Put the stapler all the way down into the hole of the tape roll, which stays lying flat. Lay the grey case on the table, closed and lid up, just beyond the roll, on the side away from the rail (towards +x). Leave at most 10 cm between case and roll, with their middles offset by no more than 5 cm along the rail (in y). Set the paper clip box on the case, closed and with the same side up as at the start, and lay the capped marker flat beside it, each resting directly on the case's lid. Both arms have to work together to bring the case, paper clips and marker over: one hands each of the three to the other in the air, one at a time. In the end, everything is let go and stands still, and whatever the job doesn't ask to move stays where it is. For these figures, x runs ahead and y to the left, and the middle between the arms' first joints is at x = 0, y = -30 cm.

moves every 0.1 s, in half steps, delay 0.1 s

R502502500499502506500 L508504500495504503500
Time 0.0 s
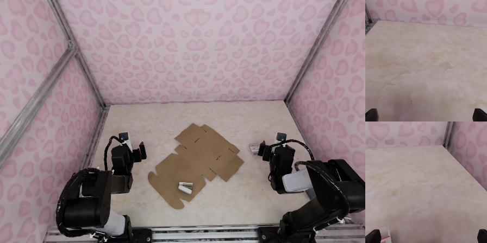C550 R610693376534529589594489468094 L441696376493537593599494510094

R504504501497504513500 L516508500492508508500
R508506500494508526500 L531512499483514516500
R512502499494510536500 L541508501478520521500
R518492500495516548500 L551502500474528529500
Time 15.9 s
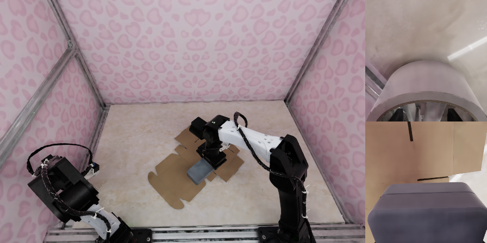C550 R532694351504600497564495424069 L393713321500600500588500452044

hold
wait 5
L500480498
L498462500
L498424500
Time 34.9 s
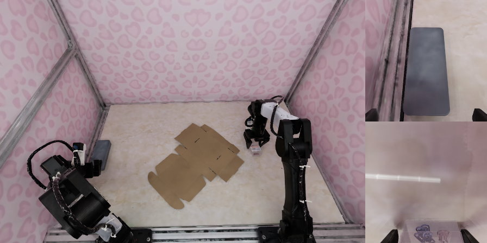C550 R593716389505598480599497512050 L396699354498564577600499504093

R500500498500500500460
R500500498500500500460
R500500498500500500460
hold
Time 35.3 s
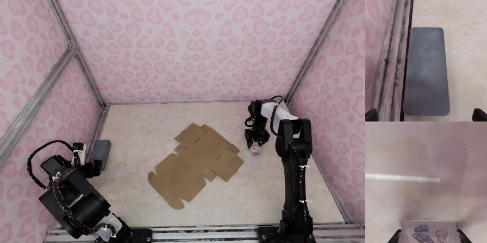C550 R593716389505598480599497512050 L396699354498564577600499504093

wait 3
R500480500 L520500506500504498500
R500458502 L541498509498508499500
R476428493500506500490 L580496516493514496500
R453400484500512500490 L610500513490516494500
R408414458498528499490 L640510502484518492500
R366426435496538499490 L653524489479518489500
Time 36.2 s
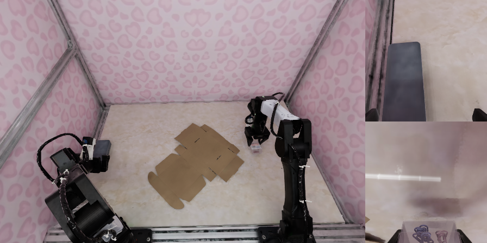C550 R589709388506597479600495508050 L411694360507563577600501490093

R341440418498552500490 L657524480477518491500
R337454409498564500490 L654526472476518493500
R346454411502578501490 L650524467479520497500
R350448422509588502490 L644522464481520498500
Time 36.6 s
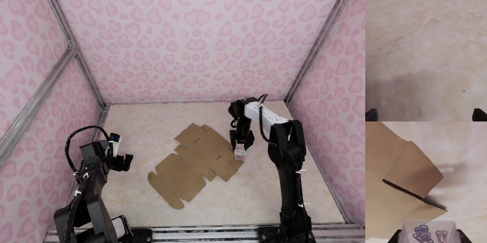C550 R564704373505597475599492489050 L439693360522566572596500471093

R351444424513596503490 L640518459485520499495
R346444423514600505490 L636516456488522503495
R362452428510596506490 L630512451492522502493
R378462434506590507490 L626510450495522503495
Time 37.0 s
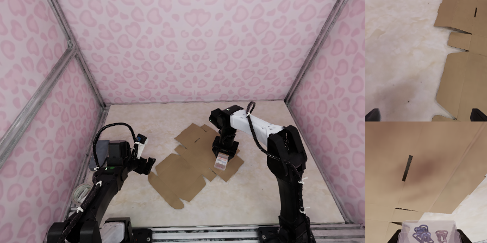C550 R542699358498598480587492452050 L466690354537566565587500450087

R411470451504576507490 L623506447498520500493
R434472464502562508490 L622500449502520500500
R459472485502542508490 L617494446507518496495
R475472498504528507490 L615486446511516493500
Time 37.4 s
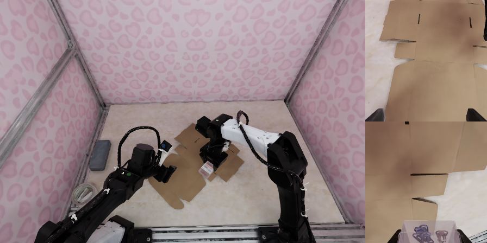C550 R531698349493598481570491429050 L490688344551565556574500433080

R484474502504518507490 L599482450510512491500
R488474501504510507490 L584480456510508489500
R490474500504506507490 L555484473508500490500
R490474500504504507490 L540486485506496490500
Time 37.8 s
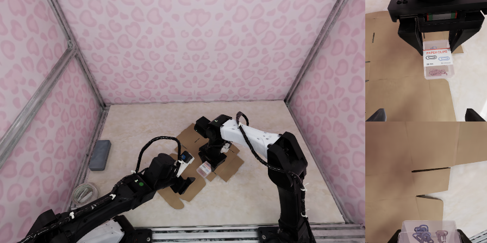C550 R531697349492598482566492425050 L507685333562560550563500422079

R490478500504504507490 L518494500505492495500
R492484500 L504498509503490497500
R494492499 L497502513504490499500
L497502513504490499500
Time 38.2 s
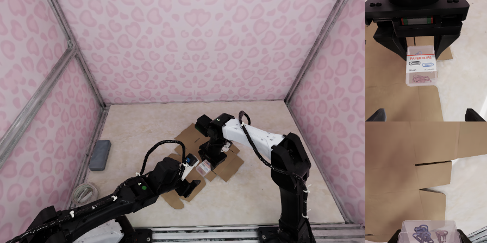C550 R530694349489598484565495424050 L509684331563559551563500422079

L496504511502492500500
L496504509502492500500
L496506507
L497506505
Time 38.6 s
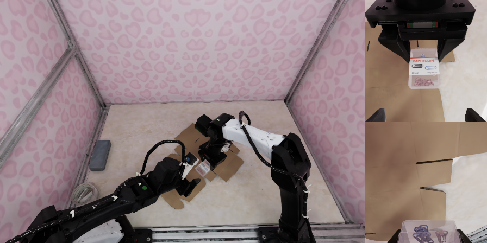C550 R529694349488598484565495424050 L509683333562557553565500424079

L496508501
L498508499
L498506499
hold
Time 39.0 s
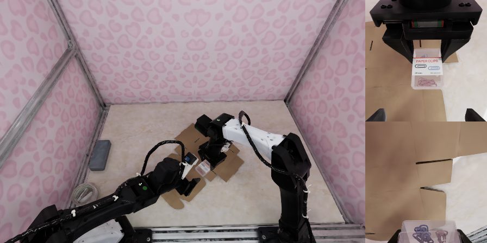C550 R529694349488598484565495424050 L509684333561557554566500425079

hold
L510506508501502498500
L522510515503500497500
L533520525
L538522530
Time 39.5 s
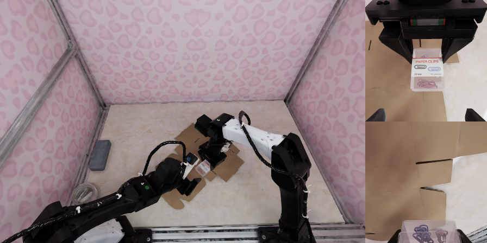C550 R529694349488598484565495424050 L510686334561558554566500425079

L541526534
L541526534503498495500
L538520532503498495500
L535510529505498495500
